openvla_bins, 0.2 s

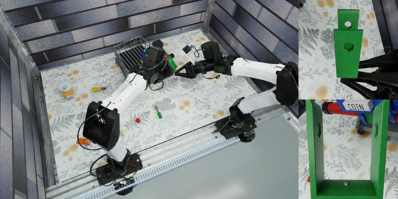R 137 -128 1042, -88 18 44, 35 -39 85, 16. L 86 -127 974, 48 -16 86, 76 -42 -50, 36. Camera 955, 0 -59 -81

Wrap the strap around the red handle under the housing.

128 128 128 128 128 128 0 128 128 128 128 128 128 97
